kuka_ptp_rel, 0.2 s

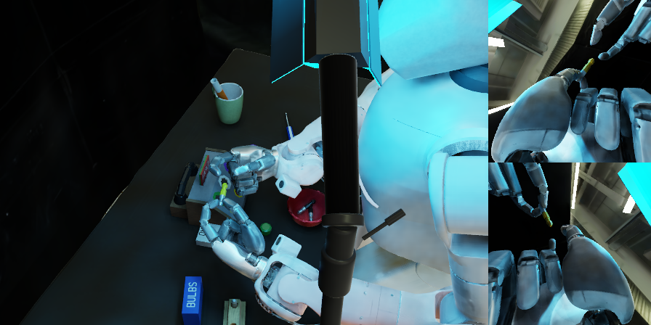R joints 38 -19 21 89 -38 -22 21, 418 138 245, 4 89 45, -93 -13 33, 29, tips -42 -82 197, -38 -118 197, -20 -80 96, 0 -81 91, 19 -87 80. L joints -14 -8 97 107 -50 18 5, 406 209 242, 43 -64 64, 88 17 -44, 6, tips -35 92 192, -36 106 192, -19 77 100, 2 78 95, 21 84 84. Camera 150 739 984, 25 -63 -73, -93 -36 0

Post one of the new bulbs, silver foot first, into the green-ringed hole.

R: GRIP(28.5)
L: PTP_REL {A1 1.25, A2 3.69, A3 -2.02, A4 0.50, A5 2.55, A6 -1.71, A7 -0.50}
L: GRIP(0.0)
